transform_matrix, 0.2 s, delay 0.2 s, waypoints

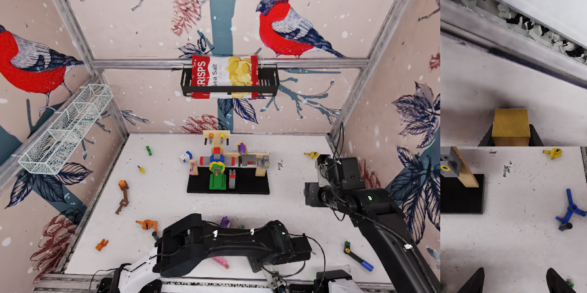R 249 -287 214, 60 0 -80, -1 -100 0, 59. L 112 -110 19, 23 12 -97, -43 90 1, 30. Camera -120 -6 802, 70 4 -72, 3 -100 -2
right matrix: 0.800 -0.005 0.601 0.249 -0.004 -1.000 -0.003 -0.287 0.601 0.000 -0.800 0.214; gripper: 0.059
left matrix: -0.874 -0.428 0.231 0.112 -0.412 0.904 0.115 -0.110 -0.258 0.006 -0.966 0.019; gripper: 0.030

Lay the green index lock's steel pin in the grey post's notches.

right matrix: 0.799 -0.001 0.601 0.249 -0.002 -1.000 0.000 -0.286 0.601 -0.002 -0.799 0.214; gripper: 0.060
left matrix: -0.872 -0.429 0.234 0.107 -0.414 0.903 0.115 -0.106 -0.260 0.003 -0.965 0.041; gripper: 0.018
